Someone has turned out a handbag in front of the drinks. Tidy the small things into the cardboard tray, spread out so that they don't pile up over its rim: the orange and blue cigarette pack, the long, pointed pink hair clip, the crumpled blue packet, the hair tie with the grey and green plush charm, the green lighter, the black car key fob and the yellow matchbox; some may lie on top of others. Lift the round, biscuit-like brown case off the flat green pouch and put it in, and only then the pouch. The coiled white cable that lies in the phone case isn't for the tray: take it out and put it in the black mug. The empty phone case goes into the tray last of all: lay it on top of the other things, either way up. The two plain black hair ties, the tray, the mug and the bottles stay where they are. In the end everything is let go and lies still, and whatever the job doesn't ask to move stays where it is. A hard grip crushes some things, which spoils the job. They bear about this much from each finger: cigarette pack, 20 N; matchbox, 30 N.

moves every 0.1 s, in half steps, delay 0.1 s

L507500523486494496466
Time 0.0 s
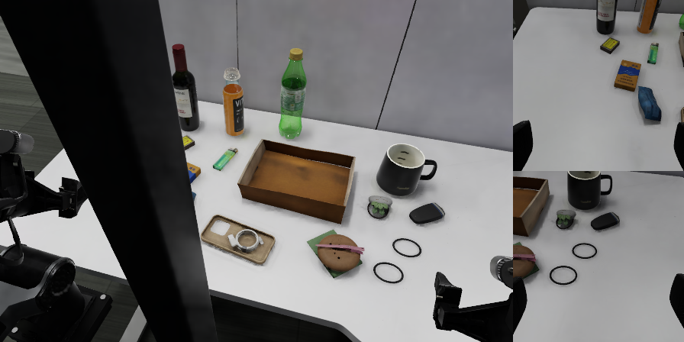C545 R572611310518552584598495481099 L422607351520555581597498477099

L516500547471490494466
L525504566462488492479
L533502576464488492500
L538510574467492493500
L544516573469494494500
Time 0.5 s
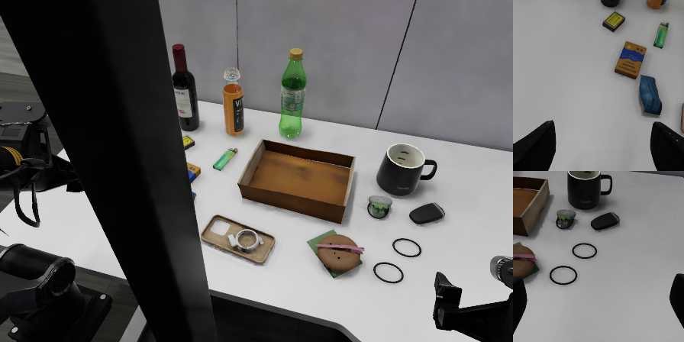C545 R572611310518552584598495481099 L425610360516573567598493484066

L547524568472496496500
L546528564475496499500
L548534559477498500500
L549540554478498502500
L552544549478500504500
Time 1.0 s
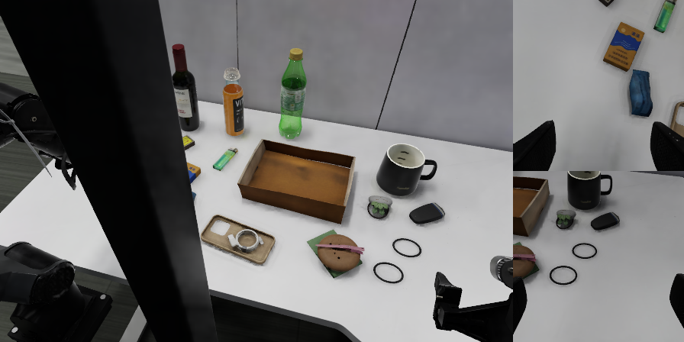C545 R572611310518552584598495481099 L434617372515586549599489489066

L551548546480500504500
L552552541483502505500
L552556537483502505500
L553556530483502507500
L552558527485502506500
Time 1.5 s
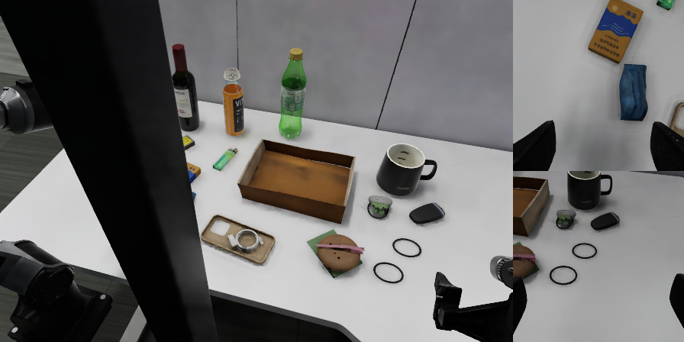C545 R572611310518552584598495481099 L444630379511594532599492490066

L550558521485502506500
L544554516487502506500
L535542513491502505500
L530536510495502504500
L526530509497502503500
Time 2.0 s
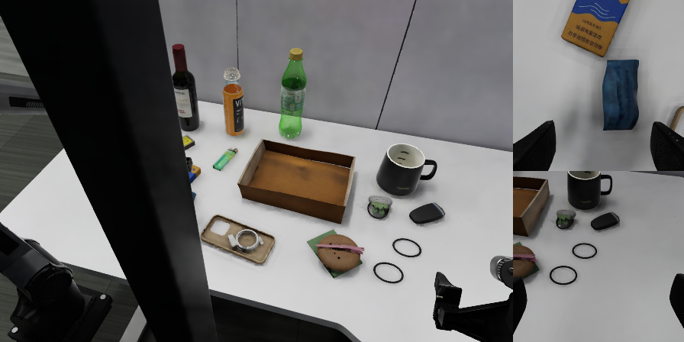C545 R572611310518552584598495481099 L452642381506598521599496489066

L523526508497502503500
L519520507
L516514506499500502500
L514512506
L514512506501502502500
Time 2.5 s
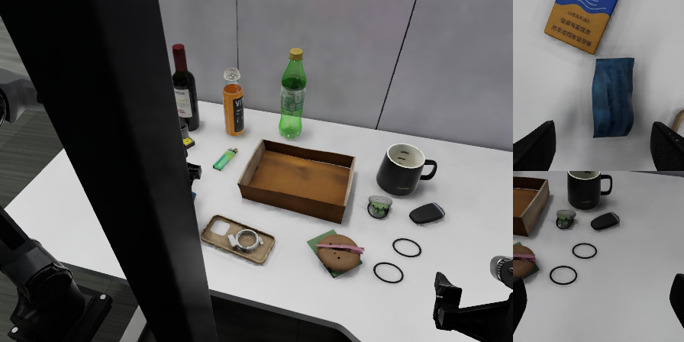C545 R572611310518552584598495481099 L454647381503598518599499489066

L514514506499502502500
L516514506
L512508507
L510502505
L508498506
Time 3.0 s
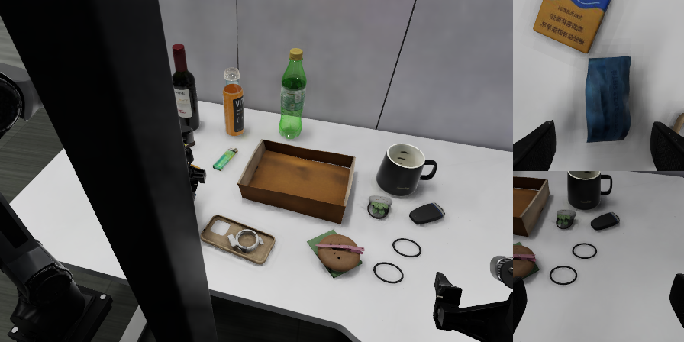C545 R572611310518552584598495481099 L456649381502599516599500488066

L506498507
L506498507
L506498507
L506500505
L503500503
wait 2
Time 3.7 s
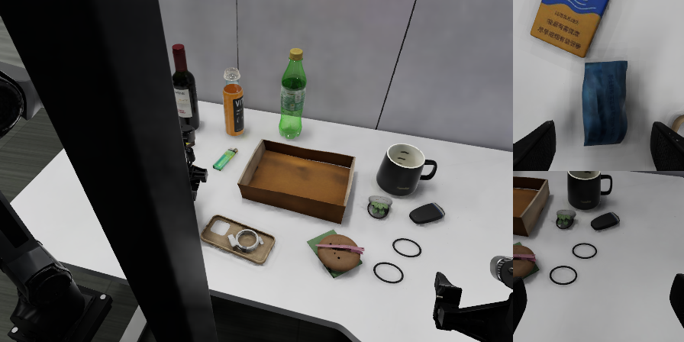C545 R572611310518552584598495481099 L457649382502599517599500488066

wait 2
L501526502500498500500
L499552504498496501500
L498566507
L495570504498496501500
L492556502
L490544501
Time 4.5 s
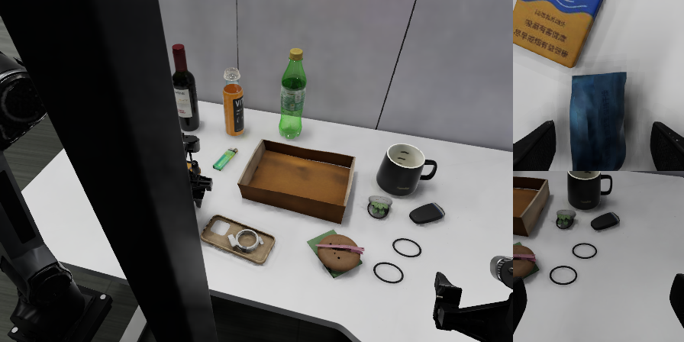C545 R572611310518552584598495481099 L458659383503598517599499489066

L489528499
L491520496
L490512495497498503460
L490508493497498503460
L490506493496498501471
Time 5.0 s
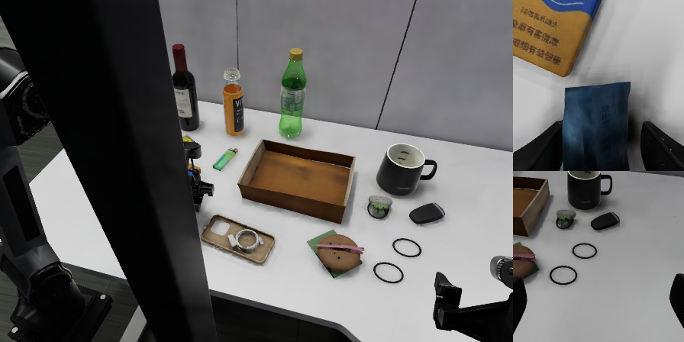C545 R572611310518552584598495481099 L458663384503598518599499489042

L490504493498498501490
L490504493498498501493
L491504492498498501493
L492502494498498501493
L497484497
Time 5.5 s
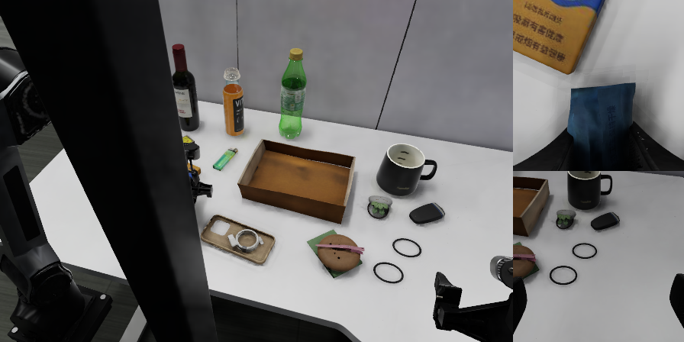C545 R572611310518552584598495481099 L458663384502599517599499490030

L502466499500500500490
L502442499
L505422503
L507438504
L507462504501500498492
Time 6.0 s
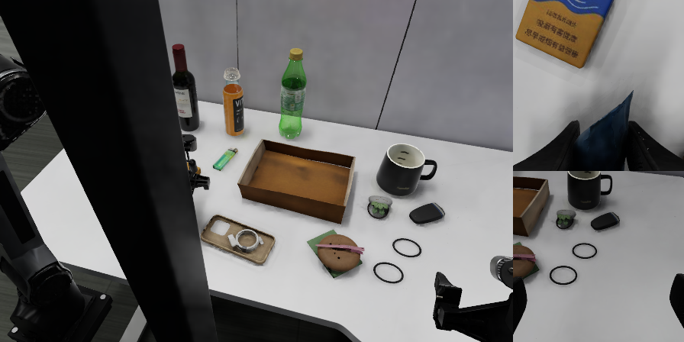C545 R572611310518552584598495481099 L457656384502599517600500490027

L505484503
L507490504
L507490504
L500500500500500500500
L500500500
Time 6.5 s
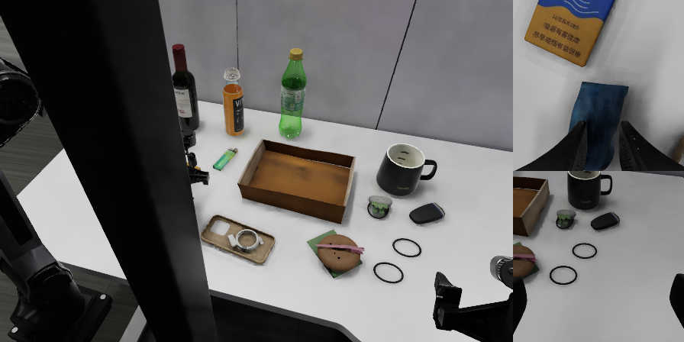C545 R572611310518552584598495481099 L457654383502599517600500491022

hold
hold
L499500498500500500540
L499500498500500500540
L499500498500500500529
L499500498500500500510
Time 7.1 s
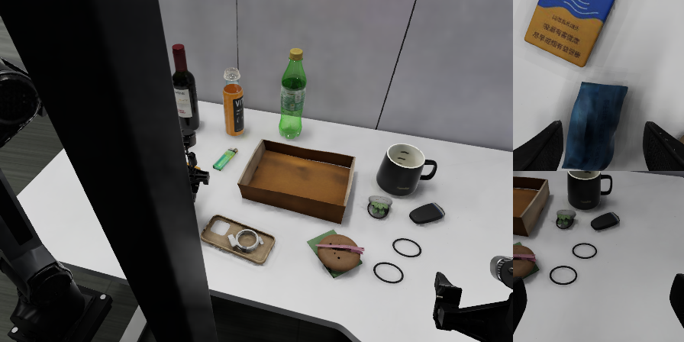C545 R572611310518552584598495481099 L457654384502599517600500491059

hold
hold
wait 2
L491508490501516502500
L484512480501534502500
L485526484501534502500
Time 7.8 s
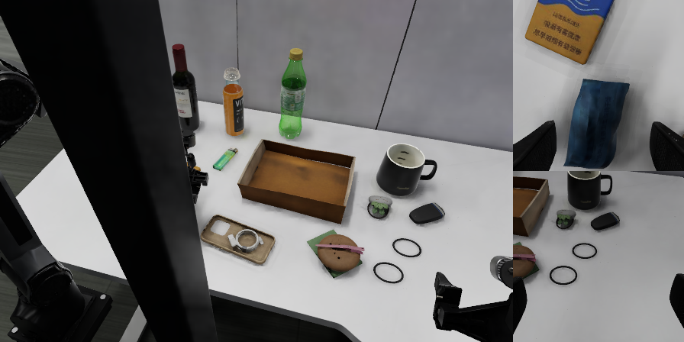C545 R572611310518552584598495481099 L456654382502599516599500487065

L492530494502524499500
L499532502502512499500
L499532504500506500500
L499526504
L499522504
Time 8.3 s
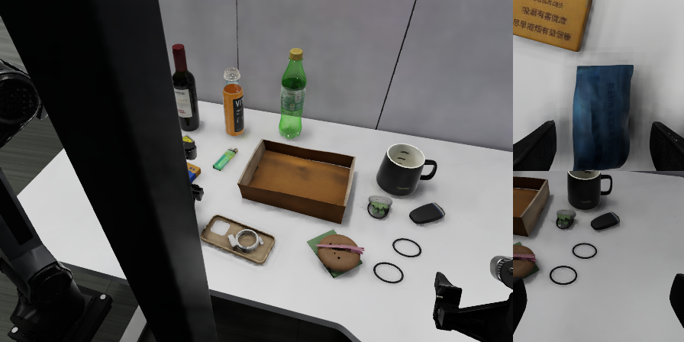C545 R572611310518552584598495481099 L455659380504599516596501473065

L500522506
L500524506
L498524507
L498518507
L498514507
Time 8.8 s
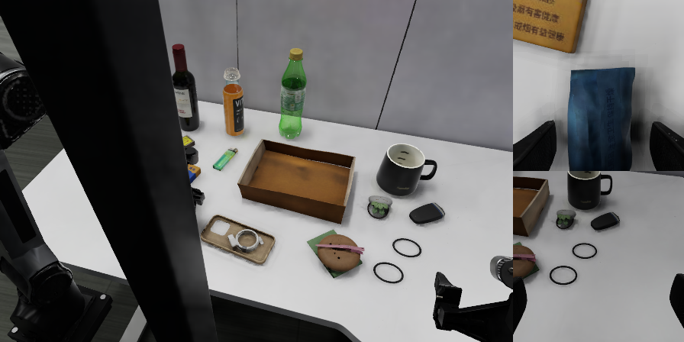C545 R572611310518552584598495481099 L455662380504599515596501472065

L498510507
L497508505500500500460
L499508504500500500460
L499506504500500500471
L499506504500500500490
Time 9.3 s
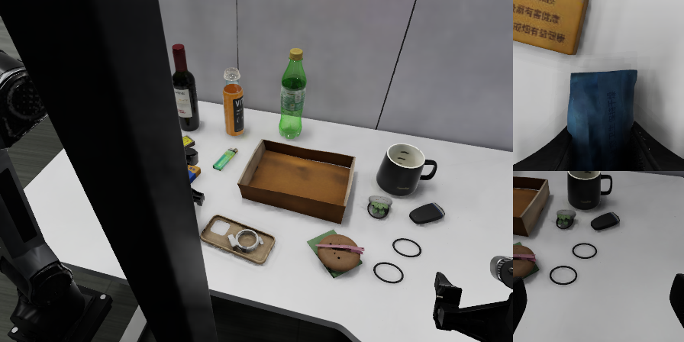C545 R572611310518552584598495481099 L455663381504599515596501472032

L499506504500500500492
L499504502500500500492
L501502502500500500492
hold
hold
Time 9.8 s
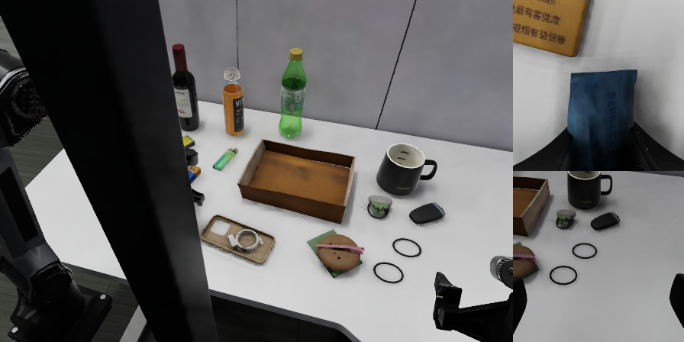C545 R572611310518552584598495481099 L454664381504599515596500473031

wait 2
L503480503502502499490
L506462505504502499490
L506436505
L505416503
L504436501
L505462496
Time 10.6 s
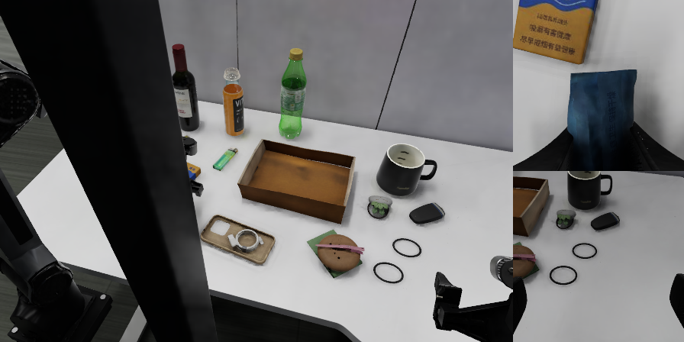C545 R572611310518552584598495481099 L454656382504598517596501472031

L505484496
L506488498
L508488500
L508488500
L506490498
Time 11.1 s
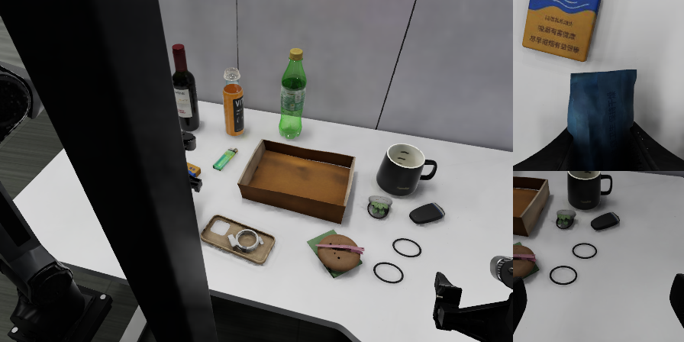C545 R572611310518552584598495481099 L454653382503599517596501472031

L504492499
L502496499
hold
hold
hold
